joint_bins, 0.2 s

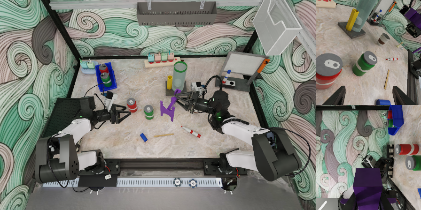R joints 20 72 23 48 -50 89, 262 -73 226, 34 94 0, 0 0 -100, 28. L joints 6 69 23 -2 66 13, 249 178 129, 37 -88 -30, -71 -48 52, 67. Camera -157 2 876, 51 2 -86, 0 -100 -2

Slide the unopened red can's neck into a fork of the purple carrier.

128 128 128 128 128 128 0 144 134 117 148 129 154 182
